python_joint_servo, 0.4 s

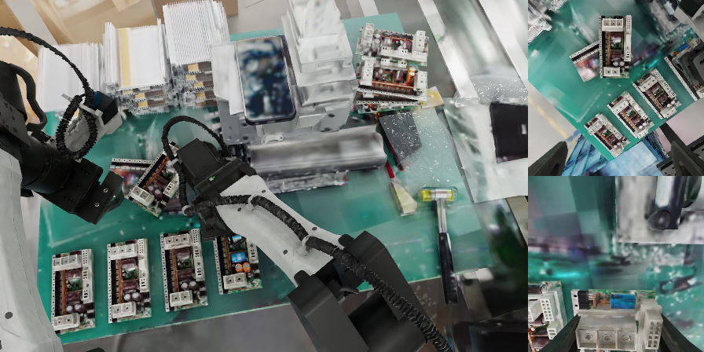R joints 30 102 68 -48 5 28, 308 0 55, 16 -1 -99, 1 -100 1, 62. L joints 12 100 108 -89 11 50, 336 190 244, 20 -16 -97, -63 -77 0, 93. Camera 62 -15 802, 40 -7 -91, -16 -99 0
right.servo_j([0.516, 1.781, 1.189, -0.840, 0.087, 0.494])
right.gripper.move(0.062)
left.servo_j([0.204, 1.738, 1.887, -1.556, 0.192, 0.869])
left.gripper.move(0.093)

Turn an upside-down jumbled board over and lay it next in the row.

right.servo_j([0.526, 1.773, 1.129, -0.788, 0.085, 0.505])
right.gripper.move(0.047)
left.servo_j([0.204, 1.738, 1.886, -1.556, 0.194, 0.869])
left.gripper.move(0.094)
